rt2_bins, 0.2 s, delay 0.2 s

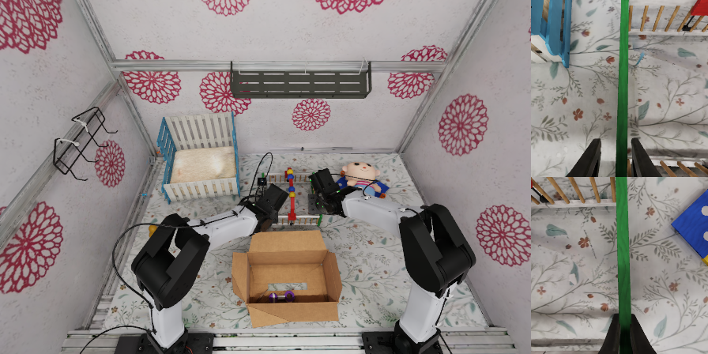R 425 -135 61, 53 0 -85, 0 -100 0, 9. L 396 73 74, 64 4 -76, 2 -100 -3, 28. Camera -57 52 803, 64 1 -77, -1 -100 -1

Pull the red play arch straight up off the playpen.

0 128 128 128 128 128 128 255 132 128 125 128 128 128 178
